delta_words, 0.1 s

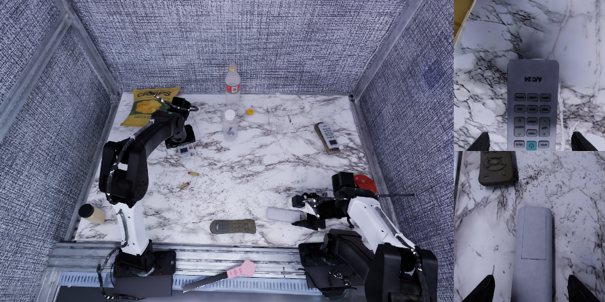R 216 830 239, -70 71 9, 12 -1 99, 64. L -204 819 536, -8 95 31, 96 -1 27, 65. Camera 882, -2 86 51, 100 3 0

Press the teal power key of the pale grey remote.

R right 0 tipaway 0 open 1 L left 1 down 2 near 11 tipnear 1 open 1
